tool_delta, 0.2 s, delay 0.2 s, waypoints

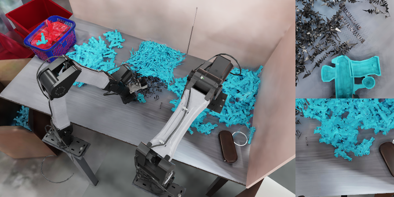R 197 692 468, 17 89 43, 91 3 -42, 92. L -67 986 672, 46 86 20, 38 2 -93, 18. Camera 1001, 0 83 56, 100 0 0

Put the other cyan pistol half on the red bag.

R500500500 L496490462498498499487
